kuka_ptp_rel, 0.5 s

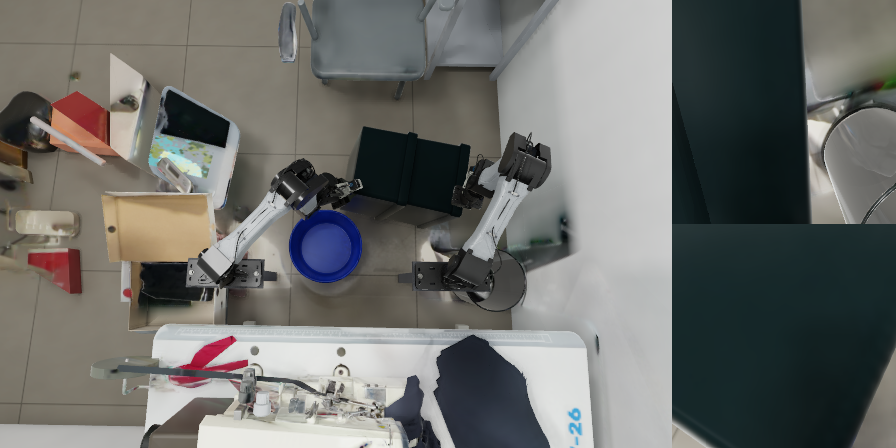R joints 138 180 79 62 17 22, -317 45 440, -35 71 -61, 93 35 -12, 44. L joints 155 162 65 9 5 -11, -277 456 432, 0 10 -99, 25 96 10, 0. Camera 18 -6 1705, -16 0 -99, -2 100 0

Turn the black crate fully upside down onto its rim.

R: PTP_REL {A1 0.90, A2 1.87, A3 -0.97, A4 -1.34, A5 -1.49, A6 -0.26}
R: GRIP(43.4)
L: PTP_REL {A1 2.35, A2 -3.28, A3 -1.49, A4 0.34, A5 -0.80, A6 2.98}
